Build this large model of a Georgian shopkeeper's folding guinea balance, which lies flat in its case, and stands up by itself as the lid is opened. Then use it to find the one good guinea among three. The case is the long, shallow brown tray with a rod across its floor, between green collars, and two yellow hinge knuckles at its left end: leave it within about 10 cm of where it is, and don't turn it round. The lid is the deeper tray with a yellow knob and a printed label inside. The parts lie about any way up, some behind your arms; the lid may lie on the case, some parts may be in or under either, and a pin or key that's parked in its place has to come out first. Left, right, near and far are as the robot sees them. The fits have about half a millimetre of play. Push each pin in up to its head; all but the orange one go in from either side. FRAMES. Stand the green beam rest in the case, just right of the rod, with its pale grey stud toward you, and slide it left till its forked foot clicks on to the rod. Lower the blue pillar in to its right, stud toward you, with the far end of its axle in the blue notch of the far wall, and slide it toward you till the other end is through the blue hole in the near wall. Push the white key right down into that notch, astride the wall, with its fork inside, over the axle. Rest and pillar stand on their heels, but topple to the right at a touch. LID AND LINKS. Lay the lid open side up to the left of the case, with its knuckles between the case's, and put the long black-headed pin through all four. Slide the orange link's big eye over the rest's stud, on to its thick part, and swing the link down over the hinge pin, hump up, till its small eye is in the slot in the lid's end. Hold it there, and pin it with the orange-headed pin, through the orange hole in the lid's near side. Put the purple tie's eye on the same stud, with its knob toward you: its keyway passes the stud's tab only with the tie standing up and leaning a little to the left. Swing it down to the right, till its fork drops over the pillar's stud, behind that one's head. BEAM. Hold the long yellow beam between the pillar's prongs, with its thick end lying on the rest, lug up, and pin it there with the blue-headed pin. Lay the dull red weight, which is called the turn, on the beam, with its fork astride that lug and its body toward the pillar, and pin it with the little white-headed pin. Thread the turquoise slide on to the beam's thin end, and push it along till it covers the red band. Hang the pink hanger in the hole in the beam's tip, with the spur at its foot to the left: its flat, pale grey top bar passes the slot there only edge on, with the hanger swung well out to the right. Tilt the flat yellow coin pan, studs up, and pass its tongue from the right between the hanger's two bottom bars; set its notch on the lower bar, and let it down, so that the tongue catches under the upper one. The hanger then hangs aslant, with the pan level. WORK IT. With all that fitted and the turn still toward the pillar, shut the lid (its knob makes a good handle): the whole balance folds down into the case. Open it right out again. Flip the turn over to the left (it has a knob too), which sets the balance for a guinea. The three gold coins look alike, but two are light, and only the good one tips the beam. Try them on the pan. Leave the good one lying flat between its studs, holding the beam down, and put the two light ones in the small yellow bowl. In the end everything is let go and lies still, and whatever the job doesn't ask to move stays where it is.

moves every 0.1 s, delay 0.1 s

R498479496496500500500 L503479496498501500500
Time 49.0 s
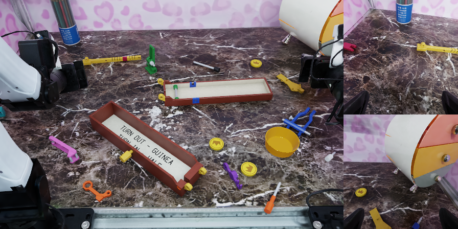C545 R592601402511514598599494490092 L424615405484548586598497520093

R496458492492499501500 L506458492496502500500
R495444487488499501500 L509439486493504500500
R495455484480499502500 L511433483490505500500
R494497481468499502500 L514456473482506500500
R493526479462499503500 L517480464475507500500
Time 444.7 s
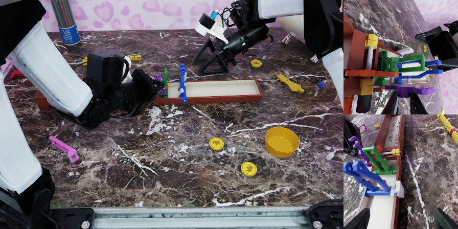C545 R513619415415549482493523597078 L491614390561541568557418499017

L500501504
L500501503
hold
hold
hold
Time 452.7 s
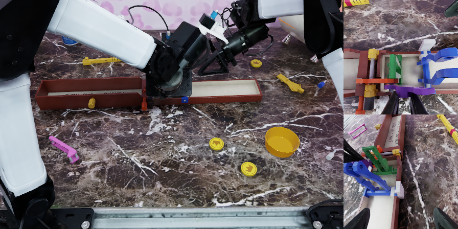C545 R513619415415549482493523597078 L496617391499576565600503498017

hold
L500501501500500502500
L500501501500500504500
L500502501500499506500
L500502500500499506500
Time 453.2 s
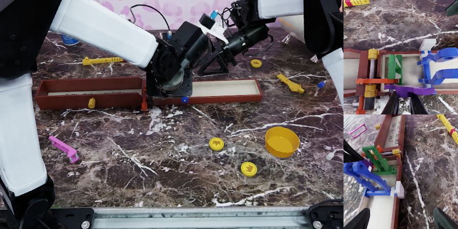C545 R513619415415549482493523597078 L496617392497576565600506498017

L500502500500499506500
L500502500500499506500
L500502500500499506500
L500502500500500506500
L500502500500500506500
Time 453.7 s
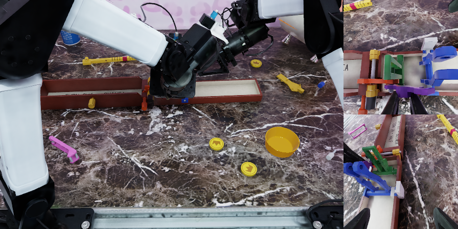C545 R513619415415549482493523597078 L496618392490576565599515498017

L500502500500500506500
L500502500500500506500
L500502500500500506500
L500502500499500506500
L500502500499500506500
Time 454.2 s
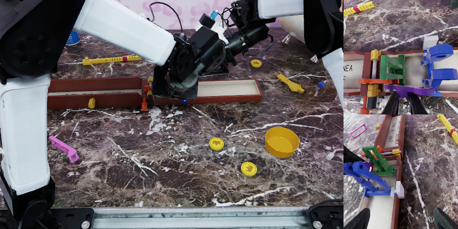C545 R513619415415549482493523597078 L496618392484575565598522498017

L500502500500500506500
L500502499500500507500
L500502499500500507500
L500502500500500506500
L500502500500500506500
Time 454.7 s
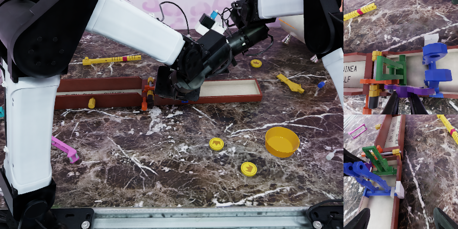C545 R513619415415549482493523597078 L496619392478573564595530498017

L500502500500500506500
L500502500500500506500
L500502500500500506500
L500502500500499506500
L500502500500499506500
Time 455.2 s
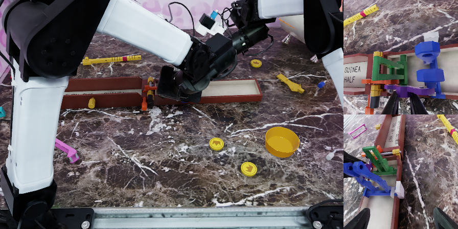C545 R513619415415549482493523597078 L497619392472572564593538498017

L500502500500500506500
L500502499500500506500
L500502499501499504500
hold
L500502500
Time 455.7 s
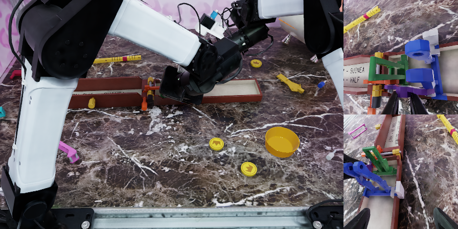C545 R513619415415549482493523597078 L497619392467569564589545497017

L500503500
L500503500500499500514
L500504500500499500508
L501504500
L502503500
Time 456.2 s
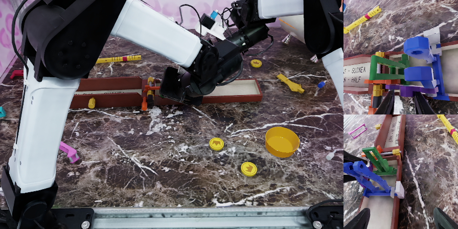C545 R513619415415549482493523597078 L496620392466569564589546498025

L502503500
L501502500
L501502500
hold
hold
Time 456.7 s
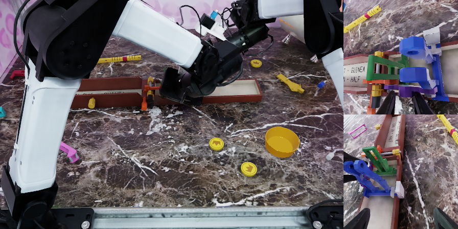C545 R513619415415549482493523597078 L496620392466569564589545498025

hold
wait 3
L503497497
L504494494500501499500
L506490491
L506486488
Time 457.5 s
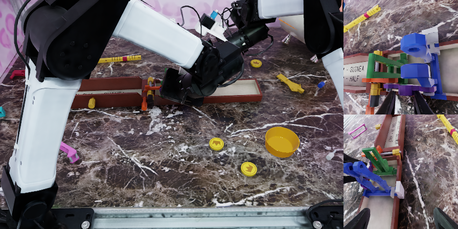C545 R513619415415549482493523597078 L498620391467569565589545498025

L506475486
L506466485
L503468489
L498474493
L495481497
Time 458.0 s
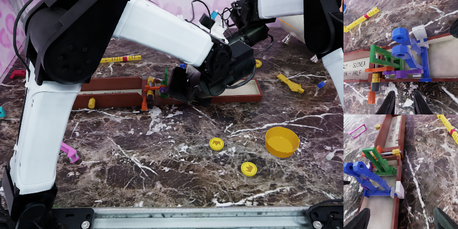C545 R513619415415549482493523597078 L501615386467569564589545497025

L495485498
L496485499
L497485500
L498486500
L499490501
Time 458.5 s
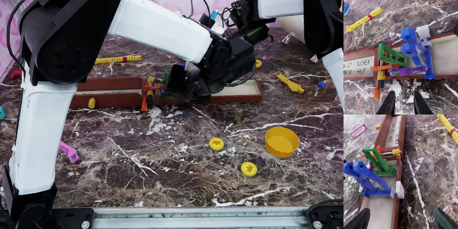C545 R513619415415549482493523597078 L500613386467569564589545497025

L500496501
hold
hold
hold
L490484509498500497500
L480468518497500495500
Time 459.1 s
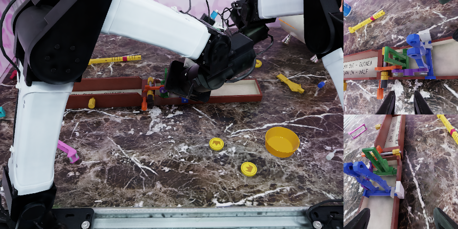C545 R513619415415549482493523597078 L500611386468569565590544498025

L471459527495501491495
L468459531493501488495
L472472529491504488490
L477486527490506489490
L486496519490507491492
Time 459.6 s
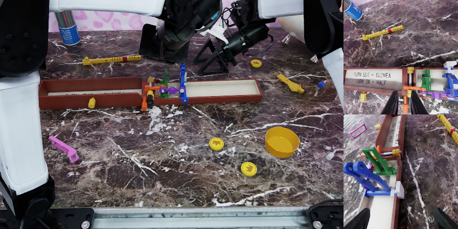C545 R513619415415549482493523597078 L485595399473575561594533502013

L487498520491508490494
L488495524492508488495
L491495521494507488500
L489495525495506487496
L489499526495507486500
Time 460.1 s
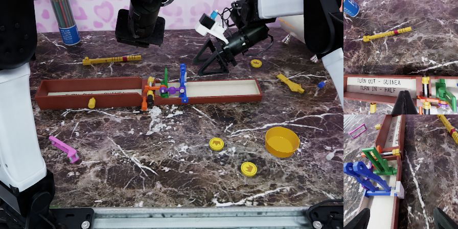C545 R513619415415549482493523597078 L475593407480583553597524498000

L486500530495507485500
L482506534494506485500
L485514535493507485505
L487522534492508485500
L487529532492508485500
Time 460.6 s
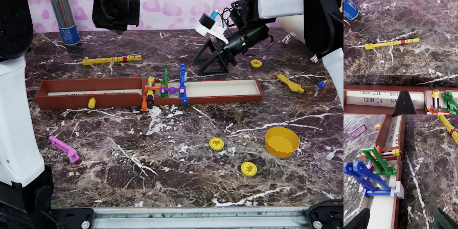C545 R513619415415549482493523597078 L463592419493587548600509498000

L487529531492508485500
L488528531493508485500
L488531531494508485500
L489535528494507486500
L490536525494507487500
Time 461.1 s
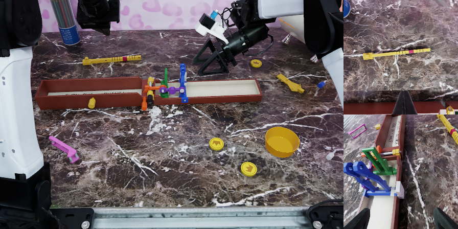C545 R513619415415549482493523597078 L452600431505591541600496497000

L497529518496507489500
L501527514497507490500
L503525511498506491500
L503525513498505492500
L501525513499505492500
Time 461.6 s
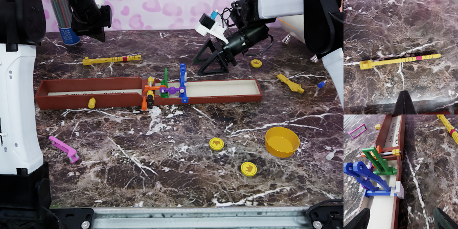C545 R513619415415549482493523597078 L448608435512592536599489496000

L501523513499504493500
L502520511500504493500
L503517512501504494500
L504517511501504494500
L503518512501504494500
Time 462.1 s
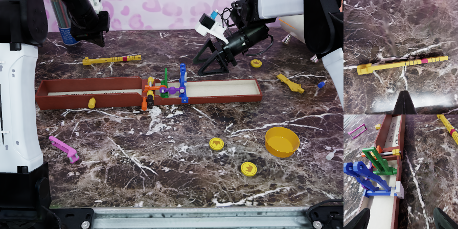C545 R513619415415549482493523597078 L446612436515593534599486496000

L502518512501504494500
L503516511501504494500
L504513509501504495500
L505511509502504495500
L506510508502503495500
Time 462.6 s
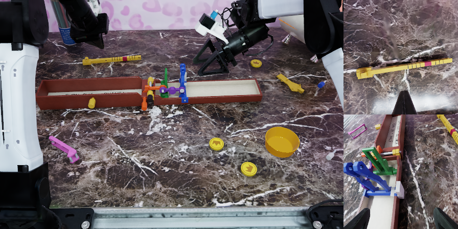C545 R513619415415549482493523597078 L445614438516593533599485496000

L506511507502503495500
L506511507501503495500
L504511505500503496500
L503510502499502497500
L502503502
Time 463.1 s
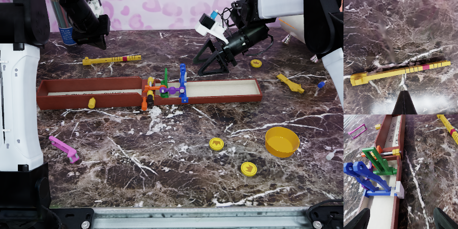C545 R513619415415549482493523597078 L446617439520592533598481493000

L501497502
L500496502
L500496501
L499497501
L499498500
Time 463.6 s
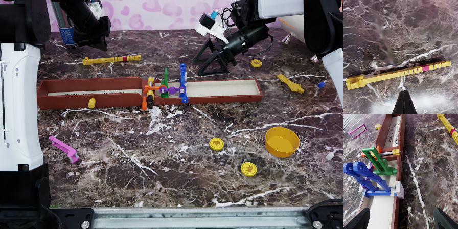C545 R513619415415549482493523597078 L447617440521592534598480492000

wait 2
L502505501
L504511503
L505517506499500500500
L506524507
L506526506
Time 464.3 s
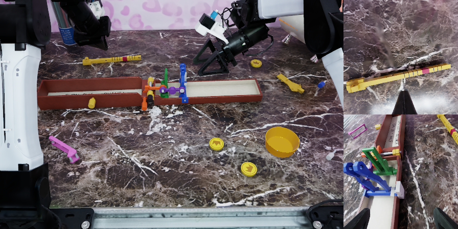C545 R513619415415549482493523597078 L447619441521592534598480492000

L506522505
L506515504
L506511504
L505509503
L505511502
